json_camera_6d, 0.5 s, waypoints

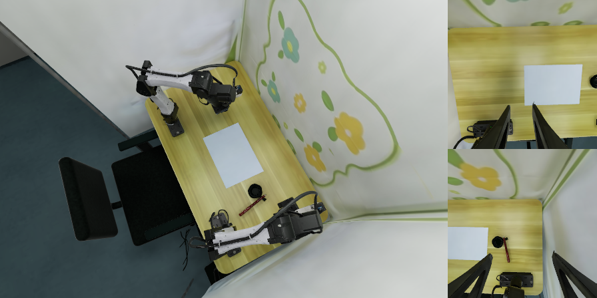R 274 247 970, 42 3 91, 44 87 -23, 92. L 1 -194 1181, 33 14 93, 40 87 -28, 31. Camera 1320, 0 -28 -96
{"right": {"position": [0.274, 0.247, 0.970], "rotation": [0.795, -0.496, -0.349, 0.441, 0.868, -0.229], "gripper": 0.092}, "left": {"position": [0.001, -0.194, 1.181], "rotation": [0.853, -0.467, -0.232, 0.403, 0.873, -0.275], "gripper": 0.031}}

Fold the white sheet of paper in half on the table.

{"right": {"position": [0.274, 0.247, 0.970], "rotation": [0.795, -0.496, -0.349, 0.441, 0.868, -0.229], "gripper": 0.092}, "left": {"position": [0.063, -0.008, 1.226], "rotation": [0.878, -0.468, -0.095, 0.421, 0.852, -0.312], "gripper": 0.031}}
